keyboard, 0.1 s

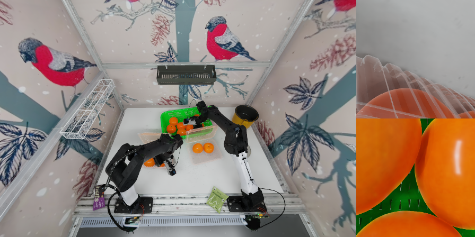R 90 751 530, -53 85 2, -20 -15 97, 71. L -119 758 273, -37 93 0, -76 -30 -58, 66. Camera 804, -1 77 64, 100 1 0

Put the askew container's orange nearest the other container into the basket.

R> x4 L> d4 r22 w2 i1 q1 l1 x7
